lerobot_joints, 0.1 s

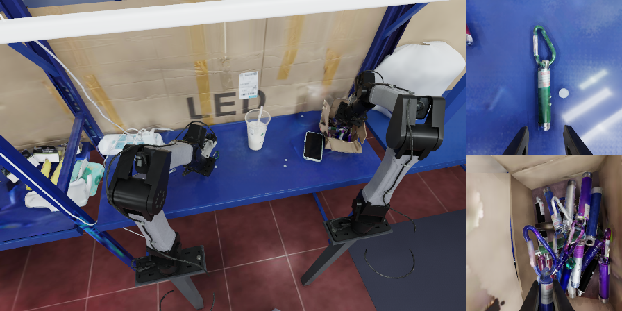R joints -17 99 72 -40 -8 21, 389 -402 90, 40 2 -92, -54 -80 -26, 13. L joints -24 92 49 -21 6 9, 317 156 32, 35 -25 -90, -56 -83 1, 36. Camera -248 159 815, 61 -12 -79, -19 -98 -1
{"right_j1.pos": -17.2, "right_j2.pos": 99.0, "right_j3.pos": 71.7, "right_j4.pos": -39.9, "right_j5.pos": -7.6, "right_j6.pos": 20.7, "right_grip.pos": 14, "left_j1.pos": -24.1, "left_j2.pos": 92.4, "left_j3.pos": 49.0, "left_j4.pos": -21.1, "left_j5.pos": 5.7, "left_j6.pos": 8.6, "left_grip.pos": 39}

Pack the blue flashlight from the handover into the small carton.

{"right_j1.pos": -16.4, "right_j2.pos": 99.8, "right_j3.pos": 66.8, "right_j4.pos": -33.7, "right_j5.pos": -7.2, "right_j6.pos": 21.4, "right_grip.pos": 0, "left_j1.pos": -24.2, "left_j2.pos": 93.6, "left_j3.pos": 47.6, "left_j4.pos": -16.4, "left_j5.pos": 5.7, "left_j6.pos": 8.5, "left_grip.pos": 40}
